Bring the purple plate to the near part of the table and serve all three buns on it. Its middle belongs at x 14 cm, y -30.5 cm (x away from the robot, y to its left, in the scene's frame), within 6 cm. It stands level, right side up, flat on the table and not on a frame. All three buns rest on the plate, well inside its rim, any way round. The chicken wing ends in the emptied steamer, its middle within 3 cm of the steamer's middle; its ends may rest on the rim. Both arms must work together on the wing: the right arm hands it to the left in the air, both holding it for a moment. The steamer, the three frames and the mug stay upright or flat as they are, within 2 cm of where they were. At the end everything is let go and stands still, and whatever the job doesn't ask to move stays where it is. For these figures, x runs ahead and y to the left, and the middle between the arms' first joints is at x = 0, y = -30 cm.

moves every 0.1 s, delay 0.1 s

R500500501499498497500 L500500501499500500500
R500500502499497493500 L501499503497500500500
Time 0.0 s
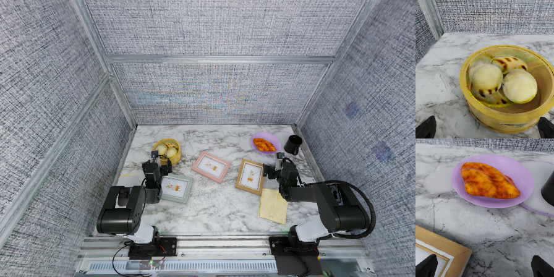C549 R589703378500546589600496502095 L433695380487533593599505512095

R500501506497492483484 L502498506493501499500
R501500510496488475484 L503494510489502499500
R501499515495484466477 L504490513486503498500
R501501516494481461485 L505492512483503498500
R502503515492479457477 L506498509478503497500
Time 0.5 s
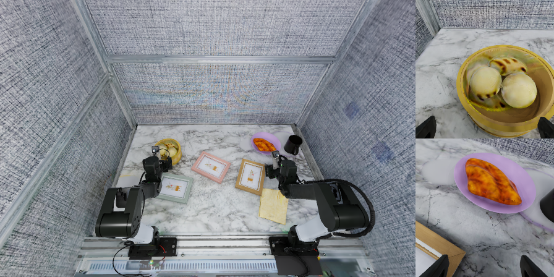C549 R590703382501550586592465519062 L434691386489545589599505510095

R503505513491477455485 L507502505475504497500
R502505513491476455478 L507503503473504497500
R502505512490475455485 L508505501471504496500
R502506512490474456489 L508509498469504496500
R502505512490474456500 L508509495468503496500
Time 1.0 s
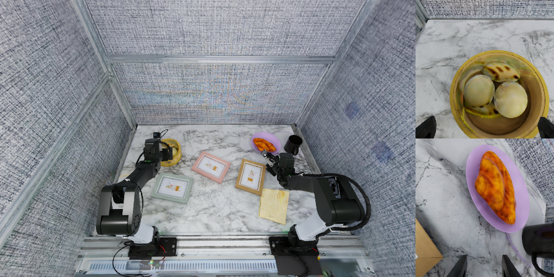C549 R590703387503556582559432544034 L436686393493564577600505505095

R502506512490475460500 L508508491469503495500
R502507511490477464500 L507506489470503495500
R501508510492481471500 L506506486473502496500
R501509509493485477500 L506506485476501496500
R501509508495490485500 L504507484481501497500
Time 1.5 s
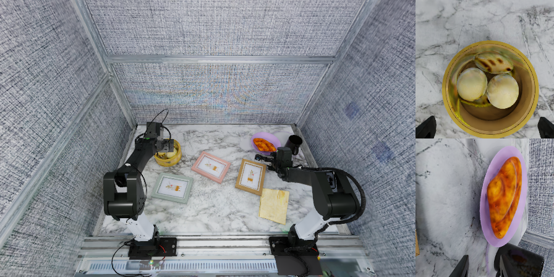C549 R591705392506562578513422561033 L438683395498584555600502501095

R501508509496494490500 L504507485485501497500
R500505509498496494500 L503506487490500498500
R501504509499498497500 L502504490493500498500
R500502507 L501502494495500499500
R500501507 L501501496497500499500
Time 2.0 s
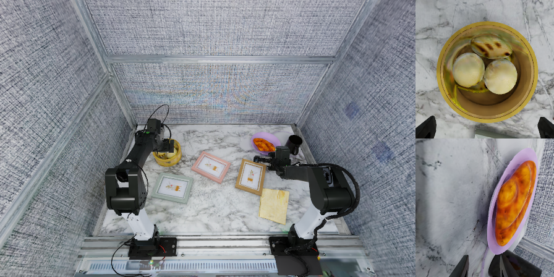C549 R591708393506564576506424564033 L439685392500588547600501500095

R499498507 L501500498
R500497506 L501500498
R500497506 L501500498
R500497505 L501500498
R499497505 L501500498
R499497505
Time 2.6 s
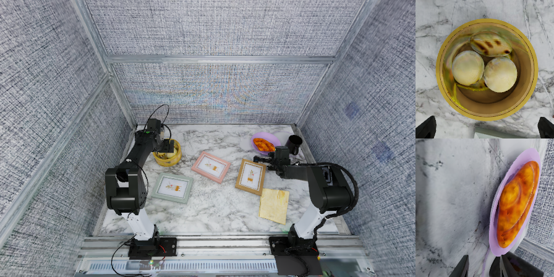C549 R591709394506565576506424564033 L439685392500589546600500500095

R500497505
R500497505
R500497505
R499497505
R499497505
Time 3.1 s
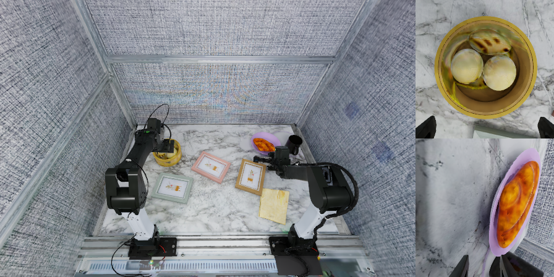C549 R591709394506565576506424564033 L439685391500589545600500499095

R499497505
R500497505
R500497505
R500498505
R499498504
R499498504
R499498504
R500498504
R500498503
R500498503
R500498503
R500498503
R500498503
R499499503
hold
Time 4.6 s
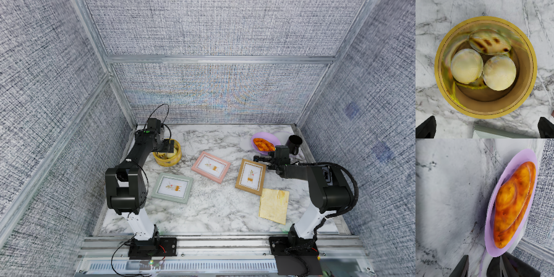C549 R591708395506564577505423564033 L439685391500589545600500500095

hold
hold
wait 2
R500500502 L501501503498495497500
R500499504502500500500 L502502506495490494500
R500502506 L505504511489479488493
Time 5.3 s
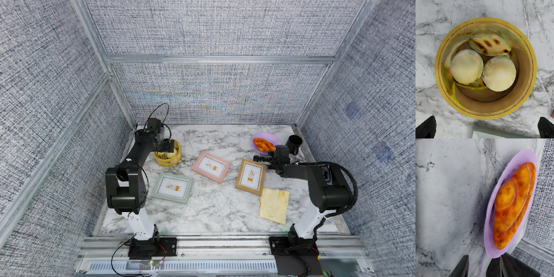C549 R591708395506564577505423564033 L439685393500589545600498503095

R500505507 L508507512484470483493
R501507510 L510511509480463481489
R501507512 L511514503477459481493
R501507515 L511516496475460483491
R501507516501500500500 L511515492475462486495
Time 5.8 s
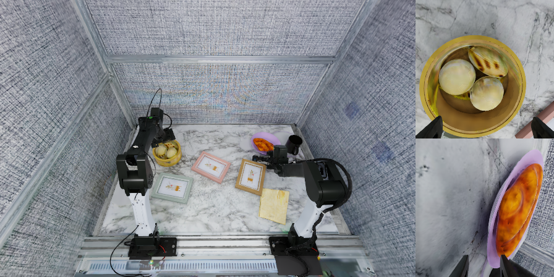C549 R591712399506564577505423564033 L441686406504595530585481549079

R502506516 L510516486477469490500
R502504514 L510516482478475493500
R503503509 L508516479480484495500
R502503506 L506515480483490497500
R502502503 L505515479485495499500
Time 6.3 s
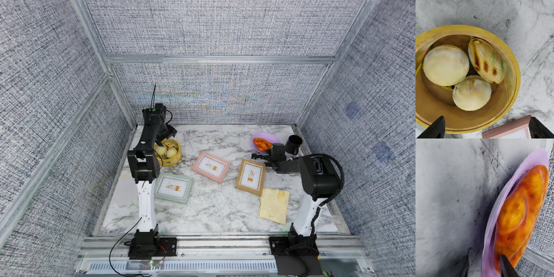C549 R592715403507564577505423564033 L443690407507598517569483571078

R501500502 L504513481487498500500
R500499501500500501467 L504510484490499500500
R500499501500500501467 L504508486491500500500
R500499501500500501488 L503506486492500500500
R500507494496500501495 L503506488493501500500
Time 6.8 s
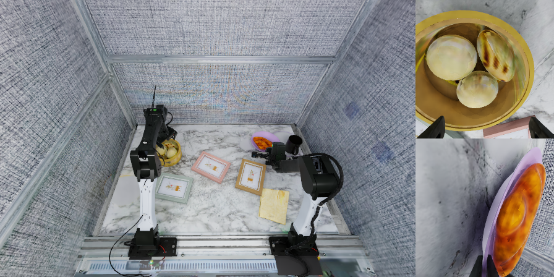C549 R592713406507562578505421562006 L443692406507599511567487573078

R500506494497500501495 L503506487493501501500
R500506494497500501495 L503506488494501501500
R500502495497500501495 L503506489494501501500
R500499495 L503506490495501501500
R500487495498500500495 L503506490495501501500
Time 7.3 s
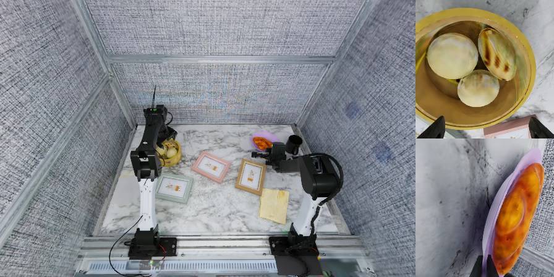C549 R592713406507562578505421562006 L443692405507599510567487574078

R500476494499500500495 L503506490495501501500
R500463494500500500495 L503505490495501501500
R500452497503500500495 L503505490495501501500
R500442502506500500495 L503504491495501501500
R500437505508500500495 L502504491495500501500
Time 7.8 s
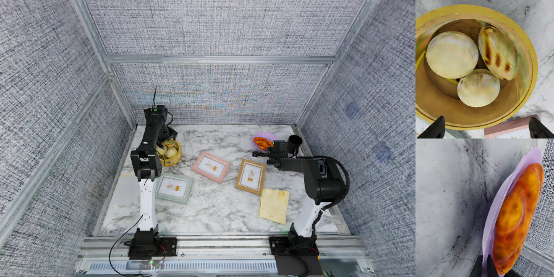C549 R592703403507564576504423564006 L443692405507599509567488573078

R498439501508499500495 L501503491496500501500
R497443497507499500496 L501503492496500501500
R493450489506498500496 L501504492496501501500
R489453484506497500496 L501502493497501501500
R484459477505496500496 L501502493497501501500
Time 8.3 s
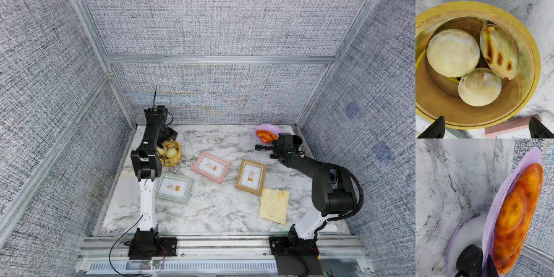C549 R591687401506561579504420560006 L443693404507599509567489574078

R479465471505495500496 L501502493497501501500
R480475469503495500496 L501502493497501501500
R483483471502496500496 L501502494497501501500
R489487479 L501500494
R493488485 L500500495
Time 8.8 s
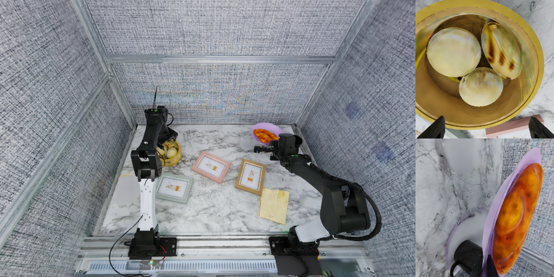C549 R584681392501560580500420560006 L443693404507599508567489574078

R497489491 L500500495
R499489495503501501496 L500500495
R500489496504501501496 L500500495
R500489497504501501496 L500500495
R500488498504501501496 L500500495
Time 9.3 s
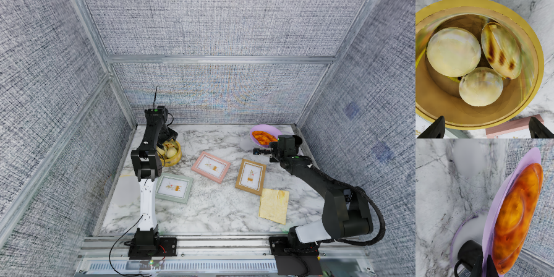C549 R583681390501561579499421561006 L443693404507599508567489574078

R500488498504501501496 L500500495
R500488498505501501496 L500500495
R500487499505501501496 L500500495
R500487499505501501496 L500500495
R500486499505501501496 L500500495
R500486499505501501496 L500500496
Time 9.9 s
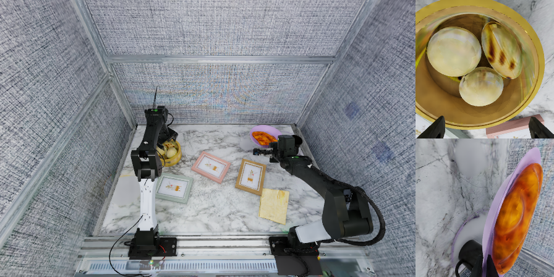C549 R583682390501561579499421561006 L444693403507599507567490574078

R500486499505502501496 L500500497
R500486499505502501496 L500499498
R500486499505501501496
R499486499505501501496
R499486499505501501496
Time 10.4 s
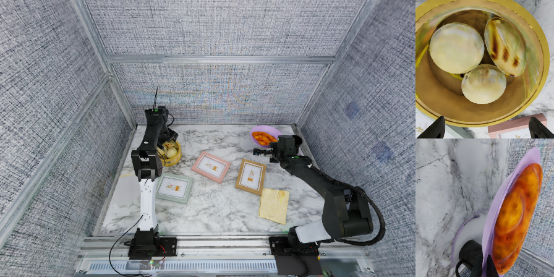C549 R583682390501562579499421562006 L444693402507600505567491574078

R500486499505501501496
R499486499505501501496
R499486499505501501496
R499486499505501501496
R499486499505501501496
R499486499506501501496
R500488500505501501496
R500492501504501501496
R500494502503501501496
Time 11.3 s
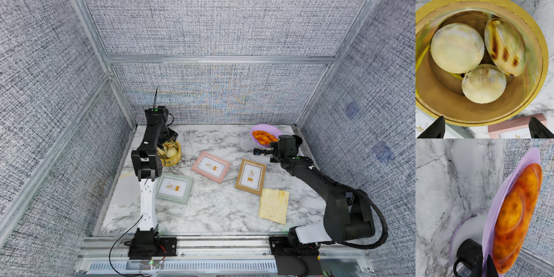C549 R583679389501560580499420560005 L444693403507600506567491574078

R500495502503501501496
R500495502503501501496
R496496496503500501496 L500503500
R492496489503499501496 L500506499
R481499472503496501496 L500513499
R473499459503494502496 L500517498
R466501447503492502496 L500514502503500500500
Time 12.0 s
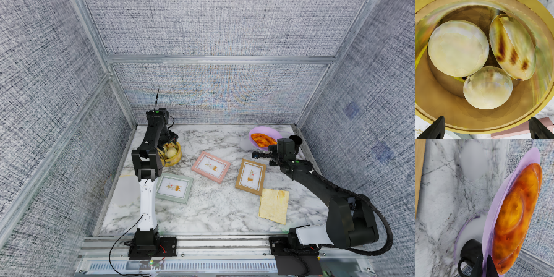C549 R578681381497560580496420560005 L444700400507600500567496574078

R464502443503491502496 L500509506507500500500
R465506439501492501496 L500507510508500500500
R467510438500493501496 L500509510508500500500
R468512438499494500496 L500509511508500500500
R471514438498495500496 L500508508507500500500
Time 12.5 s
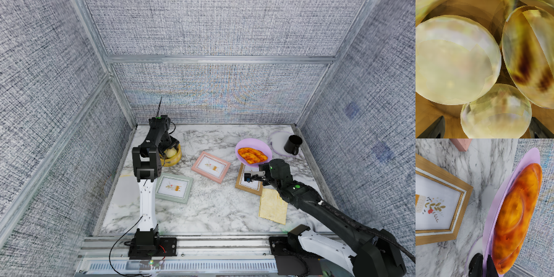C549 R559681356480556580486417554005 L444710400507600500567495574078

R474514442498496499496 L499501507506500500500
R478515445498498499496 L499495507506500500500
R482515449498500499496 L500491506505500500500
R484515451499502499496 L499490503504500500500
R485513452500503499496 L499490502504500500500
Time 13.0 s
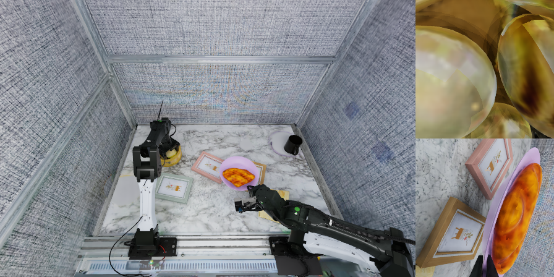C549 R542685327464558573475418552005 L444713402507600503567494574078

R484512453501503499496 L499490502504500500500
R481508453502503500496 L500490501503500500500
R477504454503502502496 L500489502503500500500
R478503460504503505496 L499489501503500500500
R481506467504504506496 L500489501503500499500
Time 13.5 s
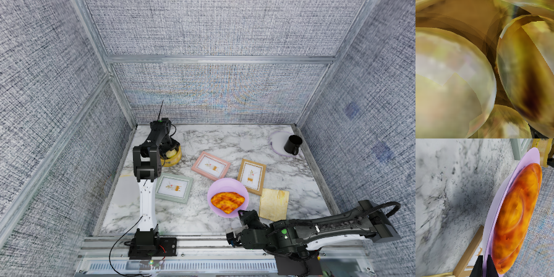C549 R531692305459561568464421549005 L444714402506600503567494574078

R488513481504506505496 L500488501503500499500
R492519490504506505496 L500488501503500500500
R496524499504506505496 L500488501503500500500
R499529503504505505496 L500488501503500500500
R502533506505504504496 L500488501503500500500
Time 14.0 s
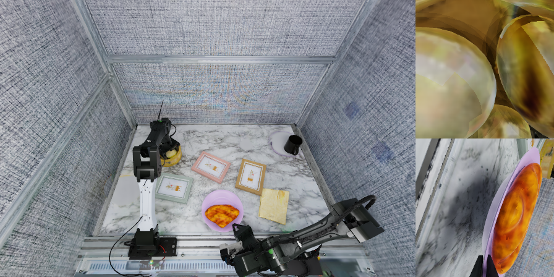C549 R527702298460560569466420550005 L444714402506600503567494574078

R501531506505503504496 L500488501503500499500
R498524505504503504496 L500489501503500499500
R497518505504502505496 L500492501
R497510505504502505496 L500496500
R501507506504502504496
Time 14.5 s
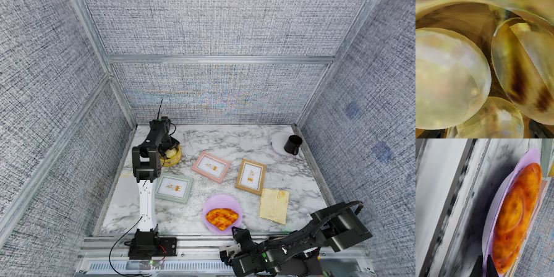C549 R527713298459559569468419550005 L444711402507600505567492574078

R502504505504502501496
R504503505504502499496
R505502506504502498518
R505501506504502498518
R505500507504502498513 L500497501
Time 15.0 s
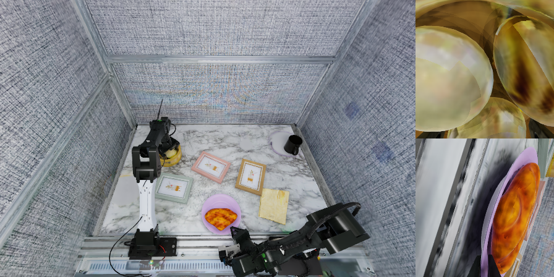C549 R526714298457558570471418550022 L444711402507600504567492574078

R505499507504502498500 L500497501
R508497504504502498500
R510494499504501497500
R514488492504502497505
R517482486504502498505
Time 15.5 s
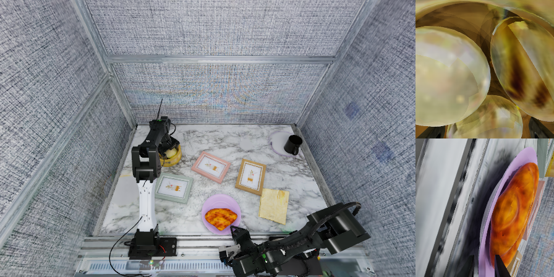C549 R527713296457558569470418550024 L444711402507600505567491573078

R518476488504503498500
R520474495505504497500
R517473506503507494500
R512474512501509492500
R503479519493516489500
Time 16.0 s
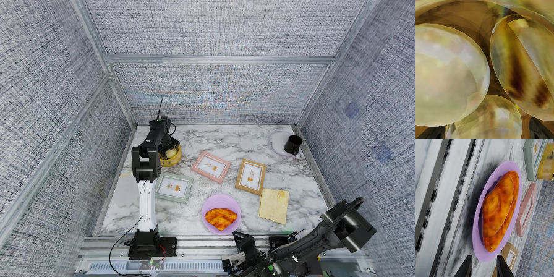C549 R527701291458559569474420554026 L444711402507600505567491573078

R498487524485522485500
R493494527477526483519
R493501524471527481519
R494504522465526482531
R494504519462526484521
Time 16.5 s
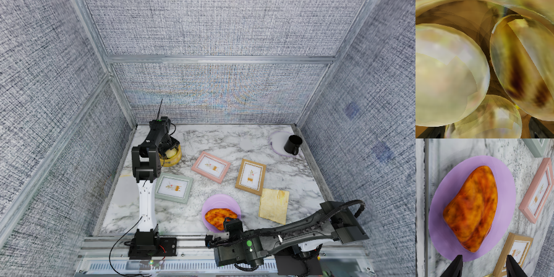C549 R516694303487582555494444583060 L444711402507600505567491573078

R495503516459525488531
R495503513458524490521
R497505509460521493520
R498507505462519494509
R503514497469513494505
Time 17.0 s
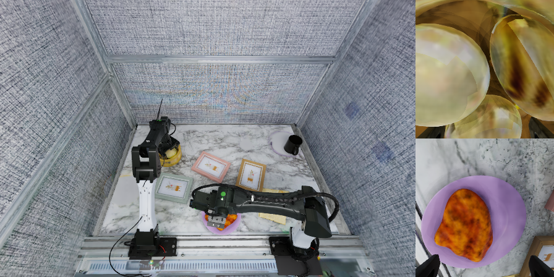C549 R508692314496598520521481596094 L444711402507600505567491573078

R505519492476509494500
R509523488484505494500
R509523488489502494500
R509520491493501495500
R510520493494501494500
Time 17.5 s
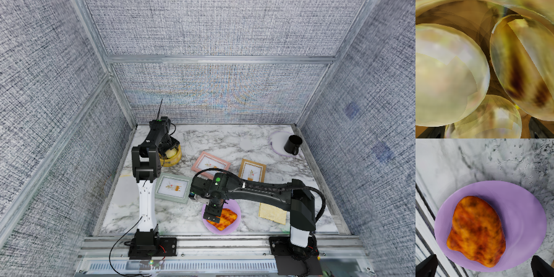C549 R507696314497600503528498596095 L444711402507600505567491573078

R510516494495501494500
R509514495496501494500
R510513495496501494500
R511513495496501493500
R511513495496501493500
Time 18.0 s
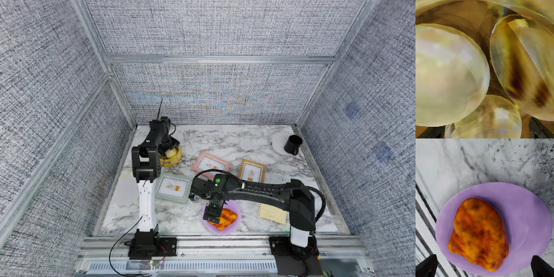C549 R506697314496600503528498596095 L444711402507600505567491573078

R511513495496501493500
R511513495496501493500
R511513495496501493500
R512513495496501493500
R512513496496501493500
R511511496496501493500
R509508496497501494500
R509507496497501495500
